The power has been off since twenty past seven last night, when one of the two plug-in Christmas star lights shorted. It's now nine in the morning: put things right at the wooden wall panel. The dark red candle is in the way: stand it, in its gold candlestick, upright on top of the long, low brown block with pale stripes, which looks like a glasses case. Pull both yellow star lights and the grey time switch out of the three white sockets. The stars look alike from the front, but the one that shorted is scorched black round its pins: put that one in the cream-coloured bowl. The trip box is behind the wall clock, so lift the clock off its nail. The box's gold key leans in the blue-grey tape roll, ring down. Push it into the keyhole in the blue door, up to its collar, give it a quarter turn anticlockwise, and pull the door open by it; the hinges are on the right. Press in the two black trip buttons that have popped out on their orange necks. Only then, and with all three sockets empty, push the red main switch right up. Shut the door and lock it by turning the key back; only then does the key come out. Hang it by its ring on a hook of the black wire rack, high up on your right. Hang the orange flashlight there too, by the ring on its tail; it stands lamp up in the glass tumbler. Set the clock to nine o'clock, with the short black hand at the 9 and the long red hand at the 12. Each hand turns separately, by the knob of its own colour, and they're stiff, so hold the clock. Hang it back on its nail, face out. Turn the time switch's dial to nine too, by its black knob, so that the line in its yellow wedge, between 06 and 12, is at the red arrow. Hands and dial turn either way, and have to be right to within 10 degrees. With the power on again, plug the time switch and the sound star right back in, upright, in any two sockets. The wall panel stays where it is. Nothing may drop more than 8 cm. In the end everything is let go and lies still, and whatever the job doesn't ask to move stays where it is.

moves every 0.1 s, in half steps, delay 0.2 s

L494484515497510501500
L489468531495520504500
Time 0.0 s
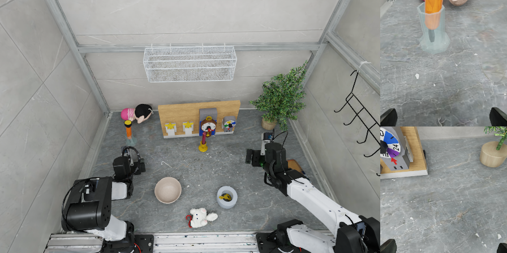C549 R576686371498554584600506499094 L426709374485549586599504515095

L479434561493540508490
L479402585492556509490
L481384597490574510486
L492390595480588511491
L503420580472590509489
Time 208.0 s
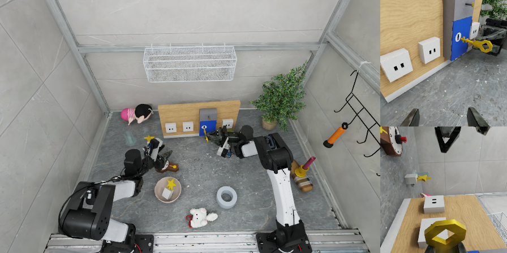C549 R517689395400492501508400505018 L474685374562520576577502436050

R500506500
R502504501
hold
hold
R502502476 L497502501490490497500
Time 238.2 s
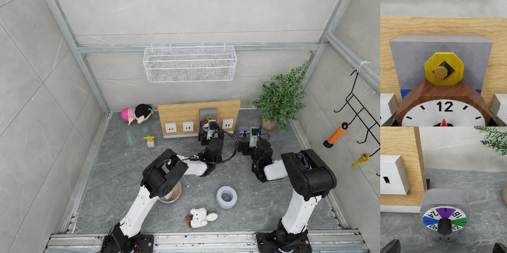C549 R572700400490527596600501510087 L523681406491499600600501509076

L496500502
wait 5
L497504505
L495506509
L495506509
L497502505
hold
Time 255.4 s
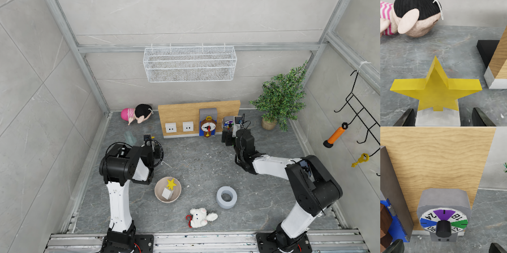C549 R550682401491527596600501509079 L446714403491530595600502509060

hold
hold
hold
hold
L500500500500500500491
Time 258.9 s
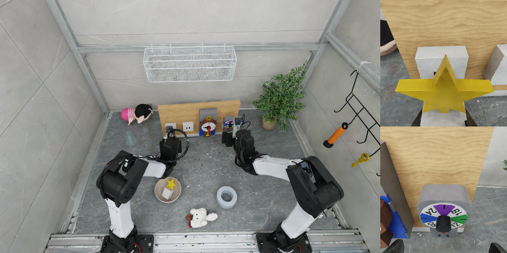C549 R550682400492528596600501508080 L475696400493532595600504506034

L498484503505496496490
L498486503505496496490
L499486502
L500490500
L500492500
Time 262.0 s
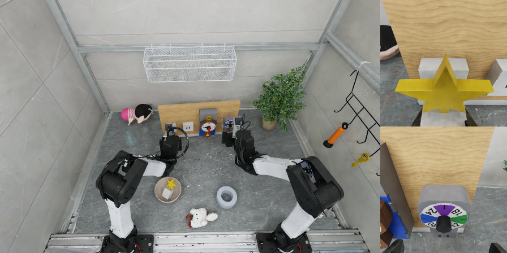C549 R550682400492527596600501508080 L475692401492528596600501509034

L501510498
L499510497
L500508500
L500508500
L498508499
L498508499
L498506499
L498504499
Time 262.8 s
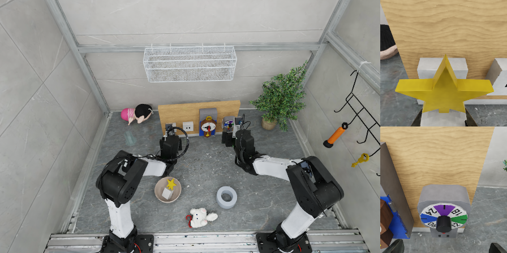C549 R550682400492527596600501508080 L475693401492529595600501508034

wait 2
L498502503
L497502505
L497502505
L499498506
L500494504
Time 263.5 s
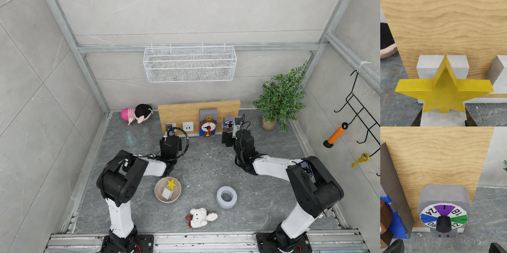C549 R550682400492527596600501508080 L475694402492530595600501508034

L500494504
L500494504
L500494504
L501492503
L502494504
L501494503
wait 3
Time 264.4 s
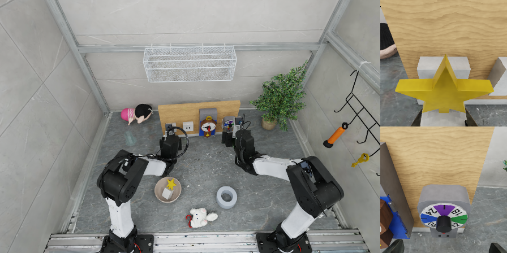C549 R550682400492527596600501508080 L475694402492530595600501508034

L500500504
L499498509
L500500512
L500502512
L498504511
L500502512
L500502512
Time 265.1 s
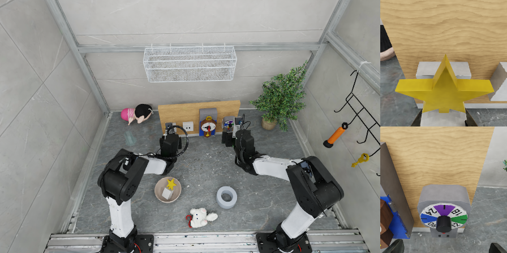C549 R550682400492527596600501508080 L474693404492529595600501508034

L500502512
L499502513
L499502513
L500502512
L500502512
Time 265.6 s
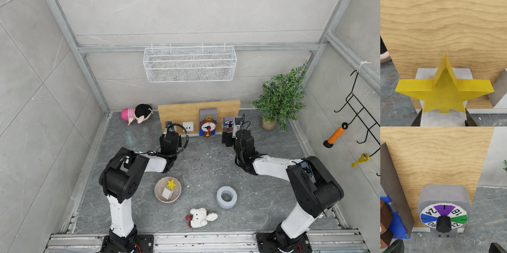C549 R550682400492527596600501508080 L474693407492529595600501509034

L500502507
L500500504
L500500500
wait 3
L500500500500500500525
L500500500500500500525
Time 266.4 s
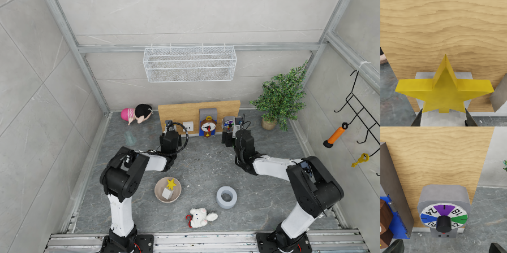C549 R550682400492527596600501508080 L474693408492530595600501508034

L500500500500500500517
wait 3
L501496482
L502492464
L504484440
L503474423
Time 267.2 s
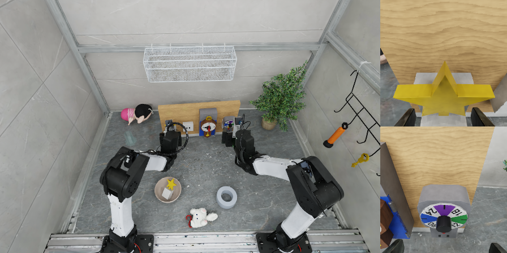C549 R550682400492527596600501508080 L474694407492530595600501508058

L507466423
L503472430
L496488451
L490502469497494498500
L490508481496494500500
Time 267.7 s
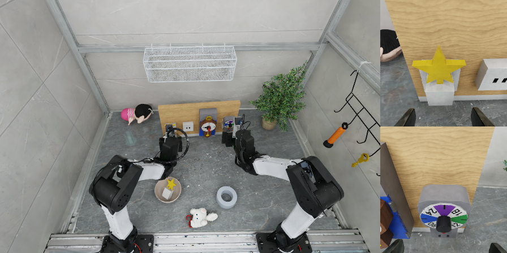C549 R550682400492527596600501508080 L476688396493528596600502506058

L491508483496496500500
L493506484
L493504484
L496502486
L499498490
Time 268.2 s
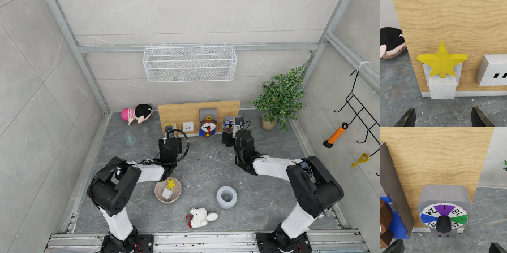C549 R550682400492527596600501508080 L475689394492530595600502508058

L500498496
hold
hold
hold
hold
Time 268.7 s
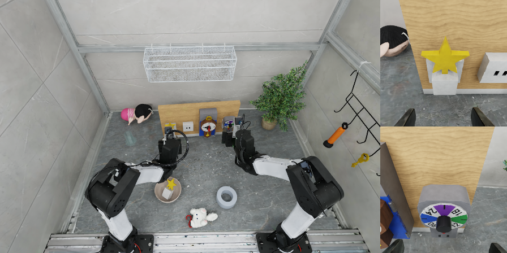C549 R550682400492527596600501508080 L475689393491530595600502509058

hold
hold
hold
hold
hold
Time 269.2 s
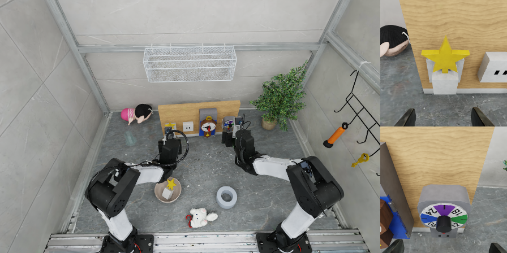C549 R550682400492527596600501508080 L475689393491530595600502509058

hold
hold
hold
hold
hold
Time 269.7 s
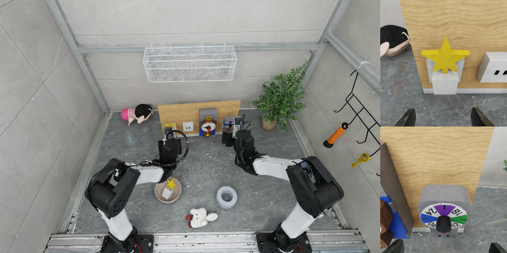C549 R550682400492527596600501508080 L475689393491530595600502509058

done
